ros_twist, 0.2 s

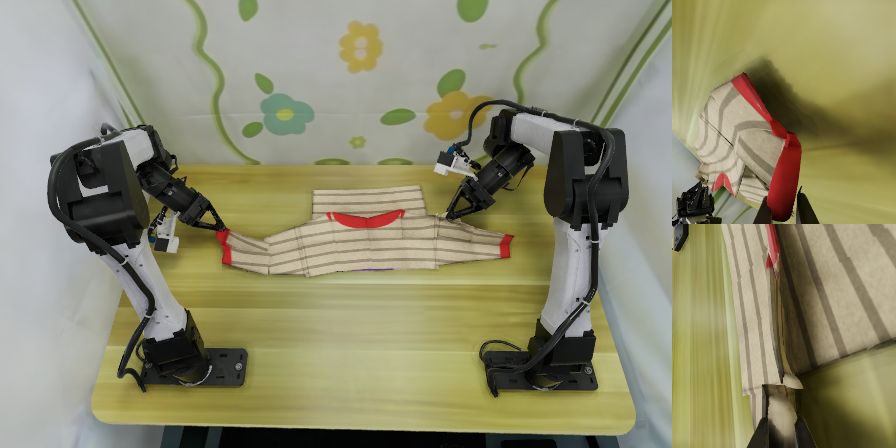R 317 -193 59, -41 68 -61, 71 -18 -68, 12. L 287 315 57, -21 -63 -75, 64 49 -59, 11. Camera -165 33 837, 51 3 -86, 2 -100 -2

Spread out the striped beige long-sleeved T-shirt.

right_twist: {linear: {x: 0.000, y: 0.000, z: 0.000}, angular: {x: 0.00, y: 0.00, z: 0.00}}
right_gripper: {position: 0.000}
left_twist: {linear: {x: 0.000, y: 0.000, z: 0.000}, angular: {x: 0.00, y: 0.00, z: 0.00}}
left_gripper: {position: 0.000}
